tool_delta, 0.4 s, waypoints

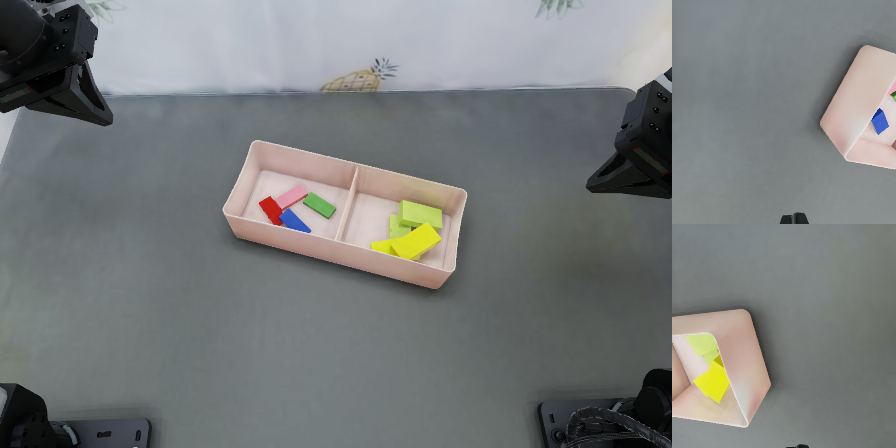R 271 381 240, -33 94 12, 82 35 -46, 0. L -232 369 307, 30 95 0, 94 -30 18, 0. Camera 549, 2 89 45, 100 -2 0

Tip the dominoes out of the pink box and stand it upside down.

R459483587525477544500 L511545603475464481500
